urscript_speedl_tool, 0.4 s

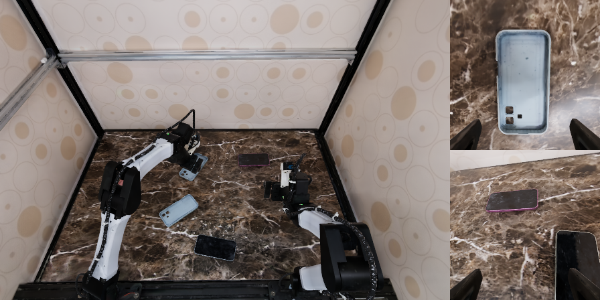R 213 809 501, -17 59 79, 98 16 9, 95. L -151 839 614, 14 95 28, 88 1 -47, 94. Camera 900, 1 77 64, 100 -1 0

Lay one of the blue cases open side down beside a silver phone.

speedl(in_tool([0.000, 0.000, 0.000, 0.00, 0.00, 0.00]), a=5) # right
rq_move(0) # right
speedl(in_tool([-0.011, 0.000, 0.045, 0.00, 0.00, 0.00]), a=5) # left
rq_move(1) # left
